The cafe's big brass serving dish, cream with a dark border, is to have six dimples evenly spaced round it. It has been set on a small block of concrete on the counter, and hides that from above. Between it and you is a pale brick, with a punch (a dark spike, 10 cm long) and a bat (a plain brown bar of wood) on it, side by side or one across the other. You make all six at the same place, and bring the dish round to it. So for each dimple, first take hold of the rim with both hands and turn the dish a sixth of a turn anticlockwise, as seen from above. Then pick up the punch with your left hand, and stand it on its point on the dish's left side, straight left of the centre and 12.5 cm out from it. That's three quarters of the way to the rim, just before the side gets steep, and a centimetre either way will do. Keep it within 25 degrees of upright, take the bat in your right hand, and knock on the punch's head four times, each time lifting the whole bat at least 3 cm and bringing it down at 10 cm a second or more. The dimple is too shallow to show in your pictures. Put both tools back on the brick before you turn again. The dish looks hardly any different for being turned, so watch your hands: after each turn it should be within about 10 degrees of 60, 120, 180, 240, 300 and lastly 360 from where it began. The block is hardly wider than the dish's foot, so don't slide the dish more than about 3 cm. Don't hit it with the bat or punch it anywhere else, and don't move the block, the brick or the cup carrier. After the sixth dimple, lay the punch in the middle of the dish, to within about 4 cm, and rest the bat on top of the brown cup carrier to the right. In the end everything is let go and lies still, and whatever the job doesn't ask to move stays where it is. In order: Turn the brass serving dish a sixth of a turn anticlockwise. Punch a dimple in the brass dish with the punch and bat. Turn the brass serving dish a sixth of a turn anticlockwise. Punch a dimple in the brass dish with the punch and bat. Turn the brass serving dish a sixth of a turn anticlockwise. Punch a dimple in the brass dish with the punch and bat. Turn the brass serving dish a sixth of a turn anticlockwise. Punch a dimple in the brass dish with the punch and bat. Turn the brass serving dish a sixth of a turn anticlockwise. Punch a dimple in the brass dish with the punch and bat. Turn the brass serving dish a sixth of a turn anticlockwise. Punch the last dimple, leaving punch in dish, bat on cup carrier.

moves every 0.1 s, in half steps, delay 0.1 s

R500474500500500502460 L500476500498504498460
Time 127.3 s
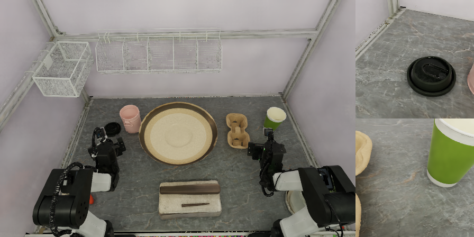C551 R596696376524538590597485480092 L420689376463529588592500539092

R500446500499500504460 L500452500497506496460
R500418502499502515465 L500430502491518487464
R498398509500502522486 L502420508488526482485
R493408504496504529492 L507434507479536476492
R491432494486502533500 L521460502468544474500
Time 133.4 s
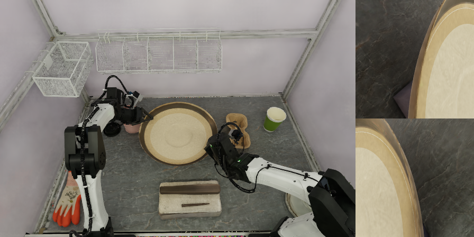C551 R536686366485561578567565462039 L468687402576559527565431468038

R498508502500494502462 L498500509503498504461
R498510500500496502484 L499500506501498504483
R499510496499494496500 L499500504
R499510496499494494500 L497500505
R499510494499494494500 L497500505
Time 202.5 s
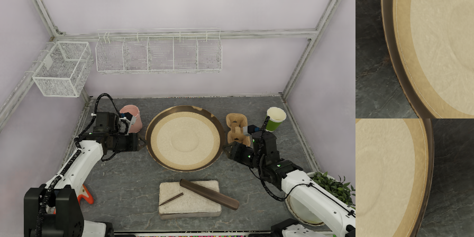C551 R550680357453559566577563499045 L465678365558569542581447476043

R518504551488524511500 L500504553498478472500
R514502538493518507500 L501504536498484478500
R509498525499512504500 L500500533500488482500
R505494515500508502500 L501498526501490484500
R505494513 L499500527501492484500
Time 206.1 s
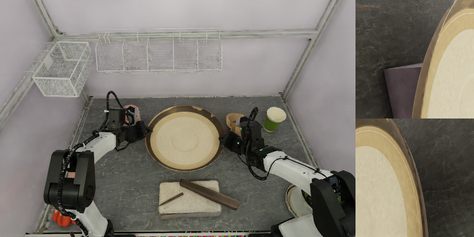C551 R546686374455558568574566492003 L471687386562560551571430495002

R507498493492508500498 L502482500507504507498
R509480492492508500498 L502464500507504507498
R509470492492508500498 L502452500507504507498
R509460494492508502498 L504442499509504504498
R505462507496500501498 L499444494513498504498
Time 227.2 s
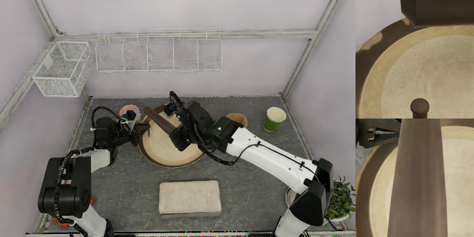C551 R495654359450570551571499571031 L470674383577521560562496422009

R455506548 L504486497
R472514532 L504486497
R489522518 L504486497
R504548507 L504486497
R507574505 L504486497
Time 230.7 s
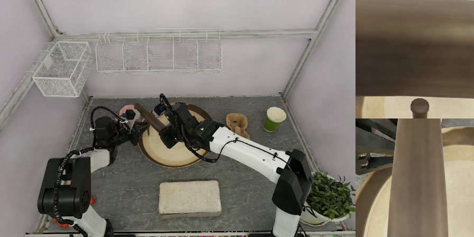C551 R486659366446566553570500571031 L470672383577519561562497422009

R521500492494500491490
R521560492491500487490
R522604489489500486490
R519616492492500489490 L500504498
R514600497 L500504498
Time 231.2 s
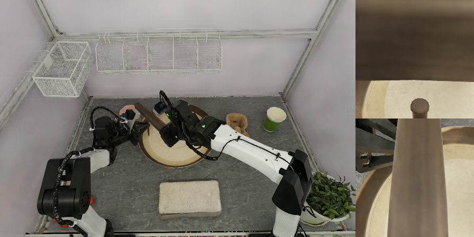C551 R488665364450570550570500571031 L470671383577519561562498422009

R507560503 L500506498
R512520500
R519494494497500495490 L502492500
R521480492495500493490 L502492502
R521480492495500493490 L502492502
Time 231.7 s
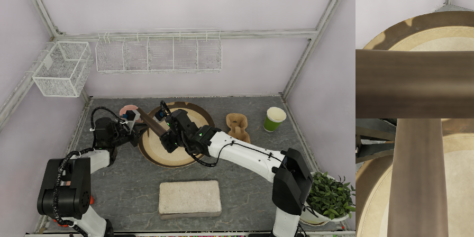C551 R487668365447567552570500571031 L469673383576520561563497422009

R517474495 L502492502
R519480494497500495490 L500496502
R519482494497500495490 L500496502
R517482495497500495490 L498498502
R517482495497500495490
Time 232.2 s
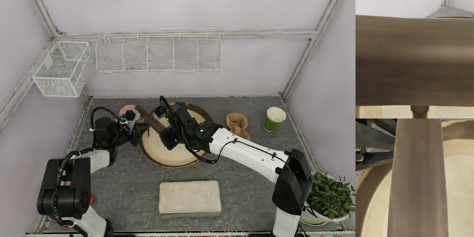C551 R487663365448567552570500571031 L470672382577519560562497421009

R517480495
R517484495
R517492495497500495490
R517498495497500495490
R515502495497500495490
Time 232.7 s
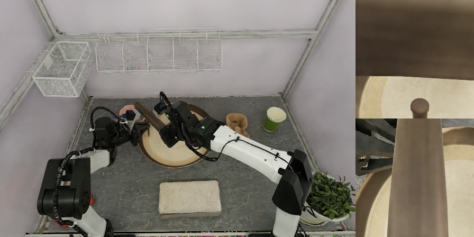C551 R487659365447567552570500571031 L470672382578519560562498421009

R515502495497500495490
R516502497
R516500497
R512500498
R510498498
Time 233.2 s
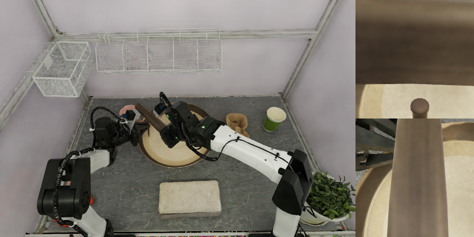C551 R488660365449569551571500571031 L470672382578519560562498421009

R506494499
R504492499
R502490498
R502490498
R502490498
R500490498
R500490498
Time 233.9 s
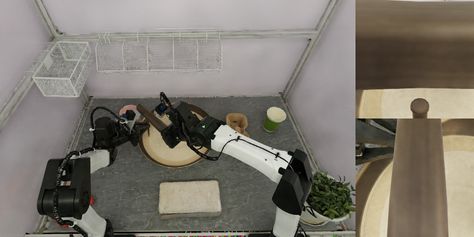C551 R489661365449570551570499571031 L470672383578519560562497421009

R500492500
R500494500
hold
hold
hold
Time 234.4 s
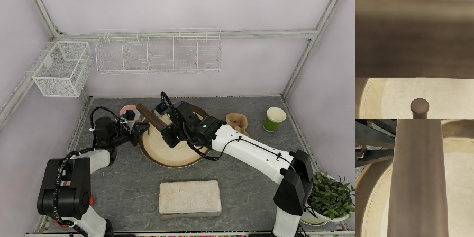C551 R489660364449569551570499571031 L470672383578519560562497421009

hold
R519502482
R537504462
R556512444
R560516441
R552520445
R546526446
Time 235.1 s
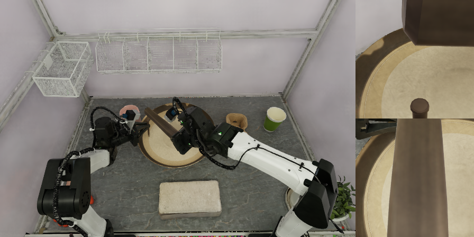C551 R501658355449569551570499571031 L470672383578519560562497421009

R546530444498498500490 L500472500
R545532442498496498490 L500444500
R545532442498492498490 L504420497500500502491
R545534442497488496490 L505402495503502504491
R545538438495486495490 L514394477505506513491
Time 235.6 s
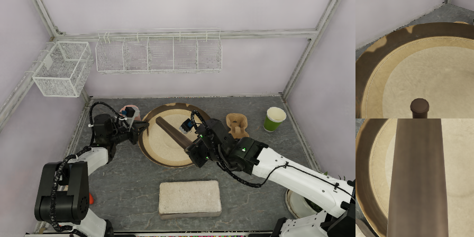C551 R512659344447568551569500573031 L469668383576525561564492424009

R546542436495482493490 L524396458504510522491
R550548435492482489490 L536424436499512527491
R554554432491480485490 L540452423494514530491
R554558432489480484490 L538480417490512533491
R556560432489480484490 L534490418490510533491
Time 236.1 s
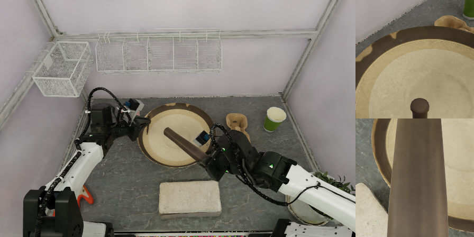C551 R522658332441566546561499579031 L475657372573540554561496421009

R555564430487480484490 L533492420492510532491
R558564431486480482490 L531488422494510532491
R554574434486480482490 L531490429496510531491
R553584436486480482490 L531492431498508529491
R540606447484480481490 L530496435498508529491
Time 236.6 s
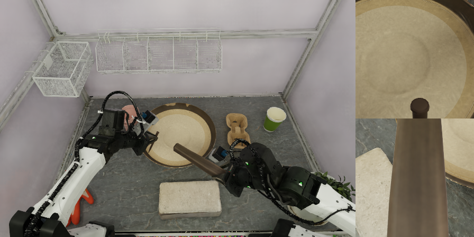C551 R534661320437567540552498585031 L482661354565563542556497417009

R532618457484480481490 L528498437497506527491
R515626471484480483490 L529498441497506525491
R504626481487482484490 L529498443499504525491
R494616489490484492490 L530498445496502523491
R489606496493488497490 L530498447496502521491
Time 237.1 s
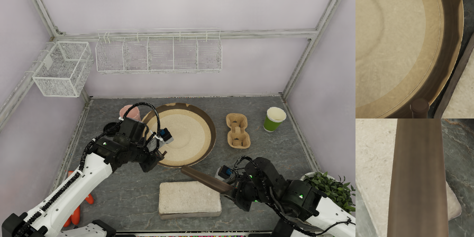C551 R540681314441575530545499590031 L488668338551581529549500413009

R488596500496492501490 L531498449496500521491
R486590501498494500490 L533502451494500522491
R486574501 L537508450492498522491
R488564500 L537514450490496522491
R490546500 L537520450490496520491
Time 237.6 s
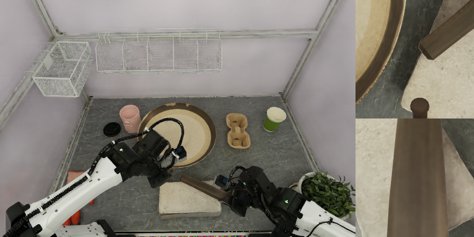C551 R539694314440574530543499590031 L493673323534592519544503410009

R493536497 L537522450490496520491
R495530495493498497490 L532536465488496521491
R498532492493498495490 L526548478488496521491
R500534490491498496490 L520558496487496519491
R502536489491498494490 L519556502489496516491
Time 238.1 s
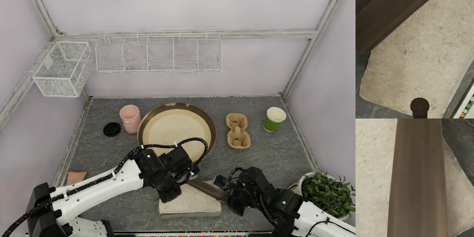C551 R538694315438572531543498590031 L495682315516598509542502409009

R502530489491498496490 L519544502490498510491
R500520492493498497490 L517538503491498508491
R499508494 L517530503493498505491
L517528503495498503491
L519524502495498503491
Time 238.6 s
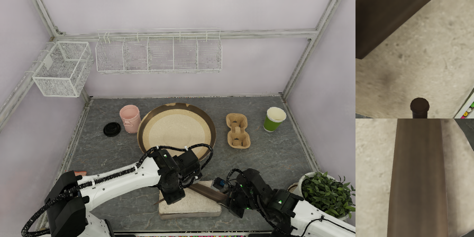C551 R539698314440575528542500591031 L495692314502600502543501410009

L519520502
L519518502496500501491
L519516504
L519518504496500501491
L521516504
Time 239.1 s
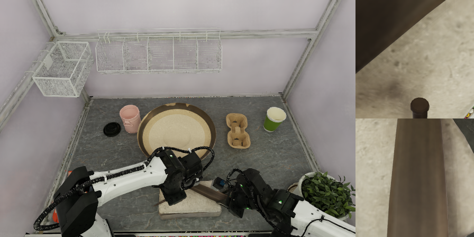C551 R538698314440575528542501591031 L495695314497600499543500410009

L522510506
L524502505501500494491
L524500505500500492491
L522500506500500492491
L524500505502500491491
L524500505500500492491
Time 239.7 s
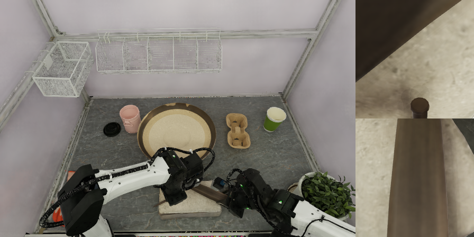C551 R538698314440575528542501591031 L495697314496600498543500410009

L521500504501500494491
L515498503
L508498500
L504498499
hold
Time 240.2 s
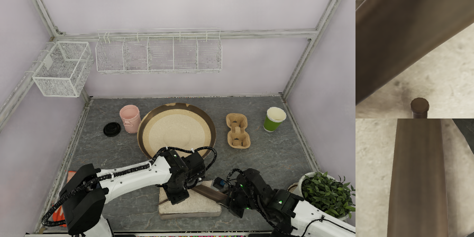C551 R538698314440575528542501591031 L497697315498600499543500410009

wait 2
R500504500 L500512498
R500506500 L500524498
R500506500 L498524498
L493522495
R498500502500500500525 L491516494498500502520
R498500502500500500525 L491512494498500502520
R498500502500500500522 L489512494498500502516
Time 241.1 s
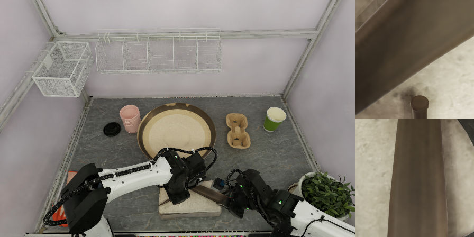C551 R538698314439575528542501591054 L498698316500600500543500410027

L489512494
R504504499 L491510494
R504504499 L495504497
R504474499 L498474500
R504448499 L498444500
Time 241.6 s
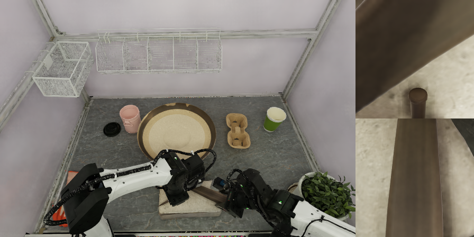C551 R538698314439574528542500591054 L497700315498600499543500410027

R502434502497514505500 L501418504501494494500
R504438501492526512500 L501402506501490485500
R509458506486540513484 L483404516498484482510
R514470518482550514484 L468412525498480480510
R513472534483556518491 L453430542496478478506
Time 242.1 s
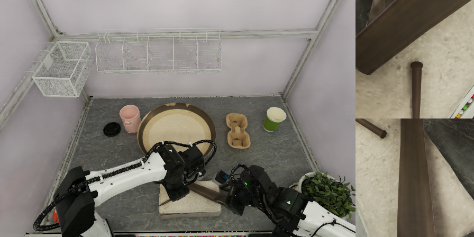C551 R537686315436569534552507585039 L497686317506600499549496413036

R511472543485558519500 L450442547497482476500
R508472551486560523500 L449454551497484476500
R502468559491560524500 L451462553499488474500
R498468564493560528500 L454470554499490474500
R497468566493560528500 L454472554501490473500
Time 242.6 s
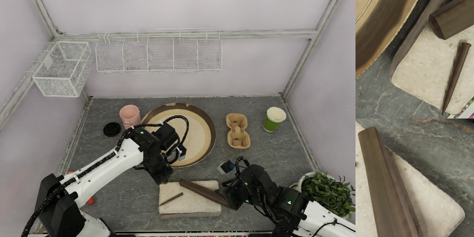C551 R538685321442567545574522563039 L485680329519598498562487423037

R497468566496560529500 L456474554500492471500
R497468568496560531500 L458474555502492471500
R497466568498560531500 L458472557504492471500
R499464567498562533500 L461472561506492470500
R500462569498562533500 L464470566506492468500
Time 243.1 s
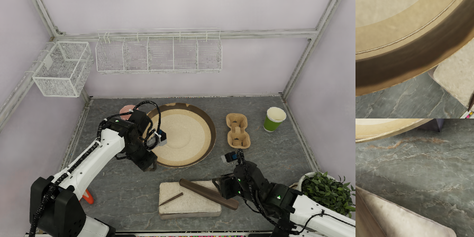C551 R537686330451565558587535534039 L473678339532595499570476432037

R500460569498562533500 L465470570506490468500
R500464569498562533500 L465472570506490468500
R501466567500562531500 L463472569506490470500
R503466567500562531500 L463472569506490470500
R505466566500562531500 L463472569506490470500
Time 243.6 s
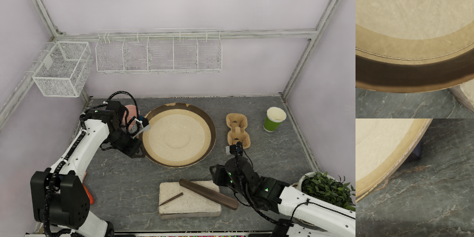C551 R536685340463563568587549503039 L463675352546589505573465442037

R507466566500562531500 L467474570504490469500
R509470564498562529500 L471476571504490469500
R511474563498564529500 L478482576504488469500
R515476562497564527500 L485486578504488469500
R517482545500550518500 L494490583504486469500
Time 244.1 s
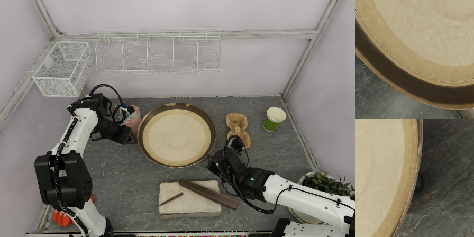C551 R533682349475562575574562473039 L456675366558581510573454450037

R522486530502534510500 L498492590506484468500
R528490517502522502500 L504496593506482468500
R527492513504516497500 L509498594506480468500
R522492510503514495500 L510498592506480470500
R522492510503512495500 L511494584507482472500
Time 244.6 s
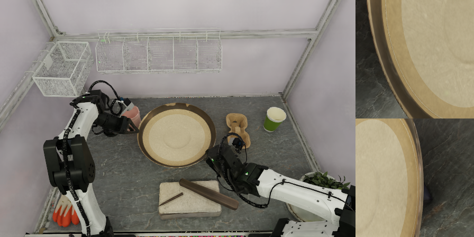C551 R533681352479561577567566465039 L456679381568572516571442459037

R518492509503510495500 L509490574507484476500
R513496505503508495500 L505484554509490482500
R509498502 L504482548509492484500
L505484544509492484500
L505486544509494484500
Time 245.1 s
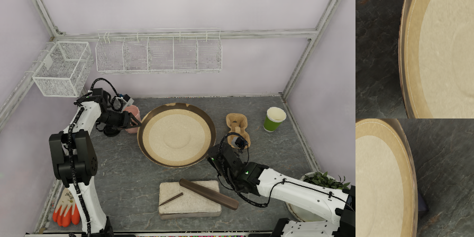C551 R536680353485560579566565463039 L457680388571567521569437465037

L504488540507494486500
L504488538507496486500
L503486536508496488500
L503486536510496488500
L503486534510496488500
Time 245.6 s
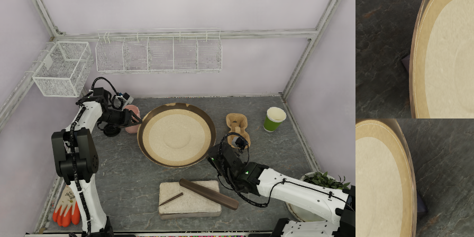C551 R536680353485560579566565463039 L457682393573564524568434468037

L504484528510498490500
L502484522509500492500
L502486518507502493500
L501486516507502493500
L501486514507502493500
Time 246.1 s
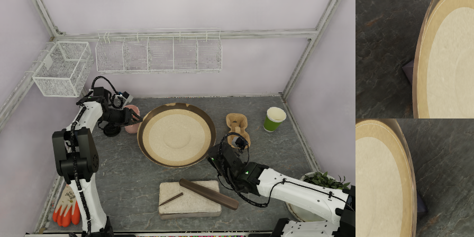C551 R536680353485560579566565463039 L458682395574563526568433469037

L502484512507502493500
L502486510507502495500
L500490508505502497500
L497496507
L497498505
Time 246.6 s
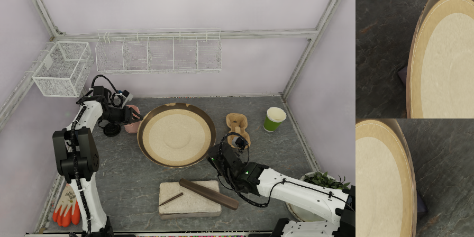C551 R536680353485560579566565463039 L458680396576560526565432467037

L496500501
hold
hold
hold
hold
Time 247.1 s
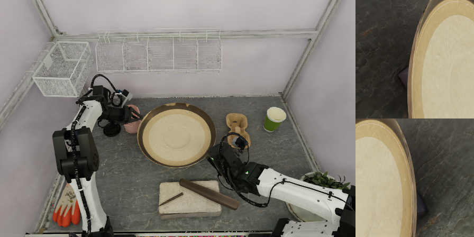C551 R536680353485560579566565463039 L458680397576559527565432466037

hold
R494512522500496502500 L514516507500498500500
R490526543 L529530515500496500500
R487534556 L540540518
R480532555502494502500 L548548517
R476516546505492505500 L544542516
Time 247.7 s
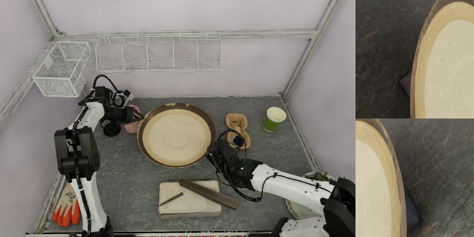C551 R536687359487563577568562460039 L462682399576558528564432465037

R477502539507492507500 L531538514496496503500
R481492526507494507500 L516530509497494505500
R485488515507494505500 L507524507497494505500
R487488509507496505461 L504522501497494505463
R491490506505496503461 L504520499497496505463
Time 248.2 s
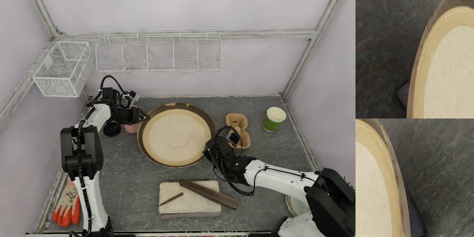C551 R534689364484561577567565463017 L465685401577557529564431466016

R496494503502498502484 L505520497495496505483
R507508496498498492500 L506516499495496507500
R507508496500498492500 L505516497495496507500
R507508496500498492500 L506516499495496505500
R507484496500498492498 L506492499495496505498
R505460497498498492498 L506468499495496505498
R510454508500490492498 L500462488495488505498
R516452519501480494498 L494456479497480505498
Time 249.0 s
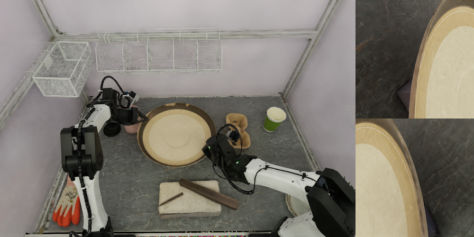C551 R533686365482562577565566462003 L465685400577558528564431467002

R518460537505466495498 L487458466499466506498
R514462550507454495498 L478456453504456507498
R508464562511448496498 L478456449505450507498
R504464569513446495498 L476456454507448507498
R497466576516446497498 L480456461511448506498
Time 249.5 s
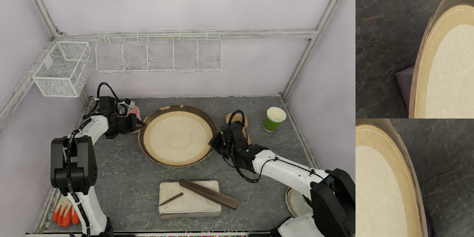C551 R537685371466565568571565473003 L463685391569561540570430486002

R489466580518444498498 L480458463514446507498
R483464579518442500498 L483460465514446507498
R478464576519442502498 L485462466514446507498
R472462575519442502498 L489464467514446507498
R470460573519444502498 L491466465516444509498
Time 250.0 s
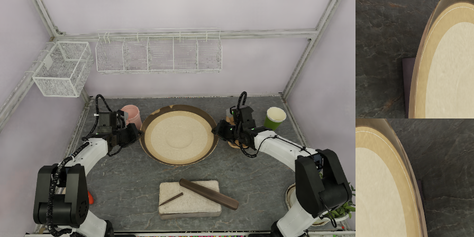C551 R539686385446566553575566494003 L462684379552563557572432509002

R464460573519444504498 L491466465514444509498
R461458569518444507498 L493468465514444509498
R456458566518444507498 L497470466514444509498
R453456562518446507498 L499472465514444509498
R461456540518460507498 L494472479514458509498
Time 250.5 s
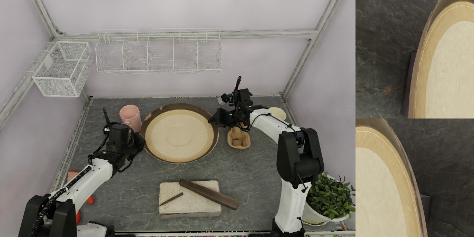C551 R536687399431564533571567519003 L465683368530564571568433532002

R465456529516466507498 L491474485514464509498
R466456523515470505498 L493474485512466508498
R467462521516474507498 L490480492512472508498
R471472510514482507498 L482488500512480510498
R476478501514488507498 L478496504512486508498
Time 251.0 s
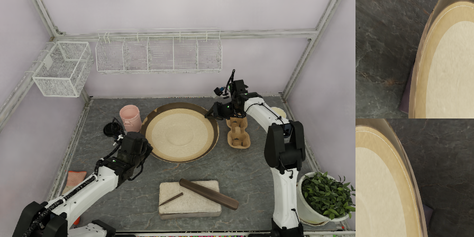C551 R533687405426563522567568531003 L468683363517564575562434542002

R476482501513490505498 L477500507512488508498
R475490499511490506498 L477504507510490508498
R477496498509492506498 L477508509508490509498
R477502498509492506498 L479512508508492509498
R477508496507492507498 L479514508506492509498
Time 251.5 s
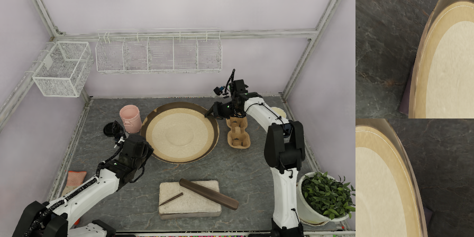C551 R533687406425562522566567534003 L468684363516561577561432541002

R477506496507492505540 L477514507504492509540
R476506495505494503540 L477512507502492510540
R478502494503494505535 L479508506504492509535
R483500495497498507509 L481496508507492507509
R487500495495500507505 L483492507507494505505
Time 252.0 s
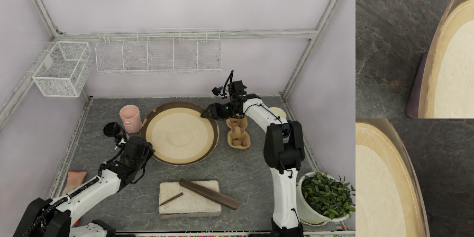C551 R531688406425562523565565540050 L467687363514563577562434542048

R487498495495500507500 L485492509507494505500
R489500494493500507500 L487490509507496503500
R489498494493500507500 L491490508507496503500
R491496494495500507500 L495494503
R493498495497500505500 L498496500
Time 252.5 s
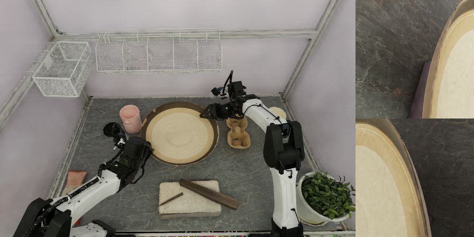C551 R530688406424561523564566539050 L465687364511561579563434542049

R495498495
R498494498
R500494500
R500496500
R500496502
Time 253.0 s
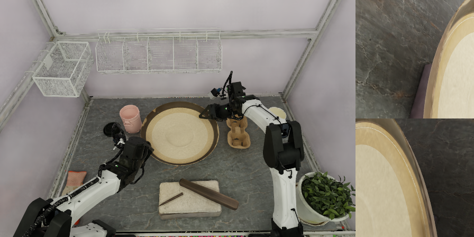C551 R529688405423560521563568538050 L465687364510560579563435542049

R502496502
hold
hold
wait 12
R526486497 L500482480
R549472492 L500464459
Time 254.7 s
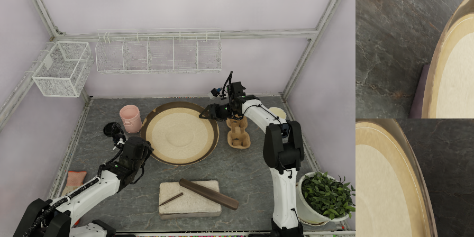C551 R530688405423560521563567539050 L465686364510560579563434542049

R568462482504498499500 L502454447497508505500
R579448476508496500500 L503462442494514511500
R573442457516492499507 L506480448490526520500
R561450439520488498507 L513484453489536527500
R552468422520486496500 L524484456490546531500
